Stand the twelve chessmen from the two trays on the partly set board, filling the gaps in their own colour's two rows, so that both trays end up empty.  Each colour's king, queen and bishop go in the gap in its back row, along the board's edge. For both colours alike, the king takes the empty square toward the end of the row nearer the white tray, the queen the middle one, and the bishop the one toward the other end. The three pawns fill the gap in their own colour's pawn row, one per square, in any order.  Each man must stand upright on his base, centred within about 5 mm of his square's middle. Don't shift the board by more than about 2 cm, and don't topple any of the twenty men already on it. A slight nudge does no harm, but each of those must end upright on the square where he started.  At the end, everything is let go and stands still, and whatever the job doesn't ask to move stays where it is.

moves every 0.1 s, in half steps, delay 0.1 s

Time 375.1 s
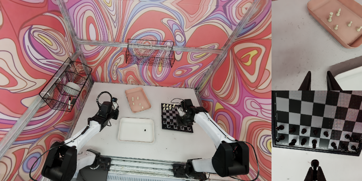C549 R586693337503598517600497500008 L468687365524565572595500469022

R518514500
R516514501504502504500
R514510503504502502500
R508506501
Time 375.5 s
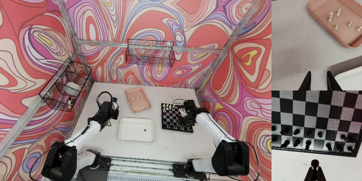C549 R590695337503598517600497499008 L468687365524565572595500469022

R504510502
R504516500
R506522497
R504518500502502504500
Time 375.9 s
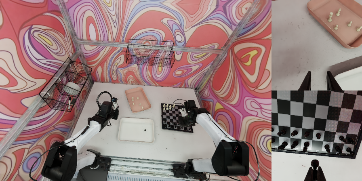C549 R591696337503598518600497499008 L468687365524565572595500469022

R502512500
R500508502
R500508500
R498508498
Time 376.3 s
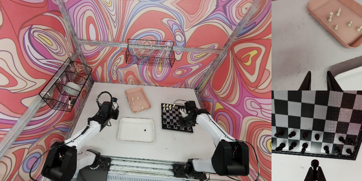C549 R591697337503598519600497498008 L468687365524565572595500469022

R498508498
R498504498
hold
hold
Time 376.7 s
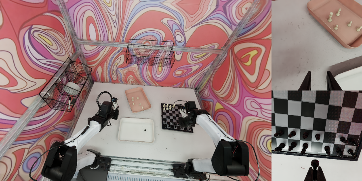C549 R591698337502598518600498498008 L468687365524565572595500469022

hold
hold
R502514504
R505528510
R505538510
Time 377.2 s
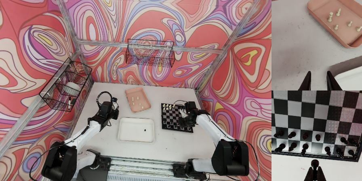C549 R591699337501598519600499498008 L468687365524565572595500469022

R503538512
R501532512
R501520512
R501518510
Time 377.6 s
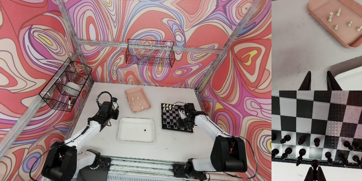C549 R592705338502598518600499497008 L468687365524565572595500469022

R501518506
R500520504
R500518502
R500516504
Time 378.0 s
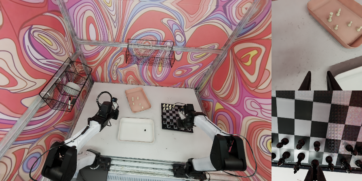C549 R592707338502598519600499497008 L468687365524565572595500469022

R500516504
R500514504
R500510502
R500506502
